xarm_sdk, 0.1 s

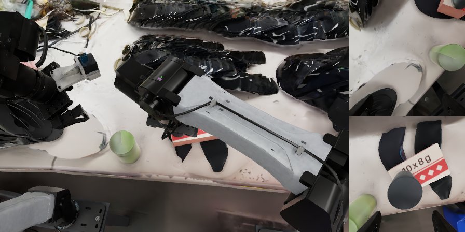R 241 33 164, 27 -5 -96, -13 -99 1, 68. L 239 274 210, 25 -19 -95, -76 -64 -7, 92. Camera 6 -11 699, 42 9 -90, 14 -99 -3
right.set_servo_cartesian([241.2, 33.0, 164.4, 179.2, -15.8, -7.2])
right.set_gripper_position(613)
left.set_servo_cartesian([239.0, 273.9, 210.3, -175.5, -17.7, -51.3])
left.set_gripper_position(824)

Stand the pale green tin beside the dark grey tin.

right.set_servo_cartesian([238.4, 31.2, 173.4, 180.1, -15.8, -7.2])
right.set_gripper_position(614)
left.set_servo_cartesian([239.2, 274.2, 210.5, -175.5, -17.7, -51.3])
left.set_gripper_position(831)
